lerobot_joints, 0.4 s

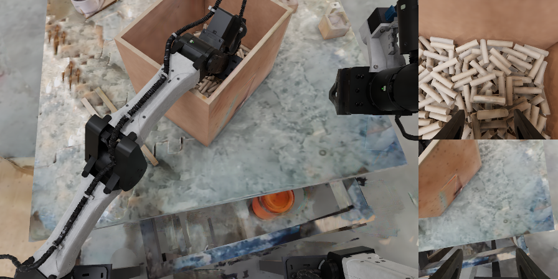R joints 7 80 100 -83 3 7, 292 -271 314, 46 1 -89, 0 -100 -2, 60. L joints -38 159 156 -52 -4 -2, 528 -86 81, 51 -29 -81, -55 -84 -4, 55. Camera 45 -10 741, 37 -4 -93, -4 -100 2
{"right_j1.pos": 7.3, "right_j2.pos": 79.8, "right_j3.pos": 99.6, "right_j4.pos": -82.7, "right_j5.pos": 2.5, "right_j6.pos": 7.1, "right_grip.pos": 64, "left_j1.pos": -37.6, "left_j2.pos": 158.7, "left_j3.pos": 156.3, "left_j4.pos": -51.9, "left_j5.pos": -4.5, "left_j6.pos": -1.8, "left_grip.pos": 59}

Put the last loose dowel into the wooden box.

{"right_j1.pos": 7.3, "right_j2.pos": 79.8, "right_j3.pos": 99.6, "right_j4.pos": -82.7, "right_j5.pos": 2.5, "right_j6.pos": 7.1, "right_grip.pos": 64, "left_j1.pos": -37.7, "left_j2.pos": 146.2, "left_j3.pos": 141.9, "left_j4.pos": -41.7, "left_j5.pos": -4.4, "left_j6.pos": -1.6, "left_grip.pos": 59}
